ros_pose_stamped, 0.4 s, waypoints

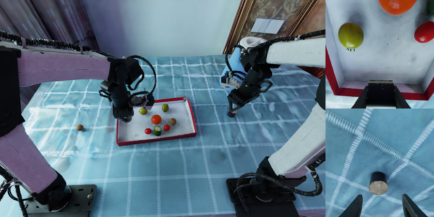R 307 -326 58, -2 0 -100, 50 -87 -1, 59. L 270 133 56, 1 -1 -100, -99 -17 0, 33. Camera -73 9 551, 61 -3 -80, -4 -100 1
right_pose: {position: {x: 0.3067, y: -0.3256, z: 0.0577}, orientation: {x: -0.966, y: -0.260, z: 0.009, w: 0.004}}
right_gripper: {position: 0.0587}
left_pose: {position: {x: 0.2695, y: 0.1328, z: 0.0559}, orientation: {x: 0.765, y: -0.644, z: 0.005, w: 0.001}}
left_gripper: {position: 0.0334}

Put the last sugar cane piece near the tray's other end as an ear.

right_pose: {position: {x: 0.3049, y: -0.3215, z: 0.0213}, orientation: {x: -0.966, y: -0.259, z: 0.005, w: 0.003}}
right_gripper: {position: 0.0591}
left_pose: {position: {x: 0.2616, y: 0.1387, z: 0.0223}, orientation: {x: 0.765, y: -0.643, z: -0.002, w: 0.002}}
left_gripper: {position: 0.0285}
